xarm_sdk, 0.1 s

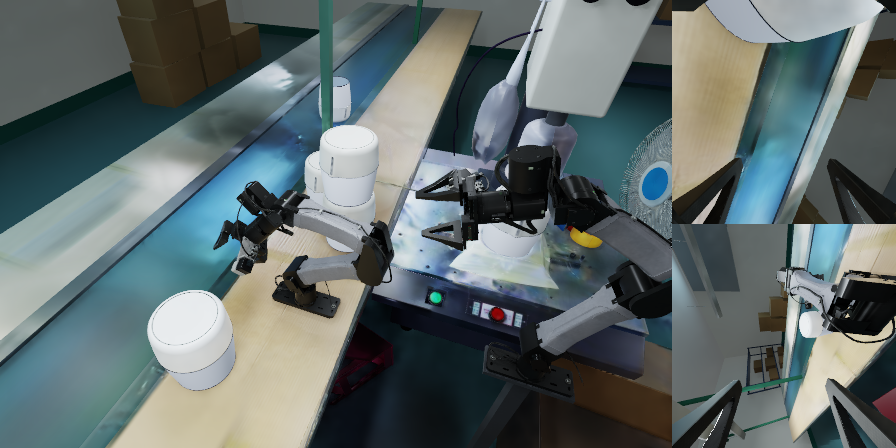R -55 13 471, -19 95 -26, 7 -25 -96, 91. L -51 500 181, -31 65 -70, -32 62 72, 92. Camera -615 -27 910, 70 28 -65, 36 -93 0
right.set_servo_cartesian([-54.9, 12.7, 470.5, -105.3, -0.9, 11.6])
right.set_gripper_position(843)
left.set_servo_cartesian([-50.5, 500.2, 180.8, 134.2, 1.1, -153.6])
left.set_gripper_position(850)

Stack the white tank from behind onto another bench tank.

right.set_servo_cartesian([-74.4, -1.7, 472.7, -105.0, -2.0, 14.7])
right.set_gripper_position(850)
left.set_servo_cartesian([-106.5, 490.0, 211.7, 121.1, 2.4, -135.8])
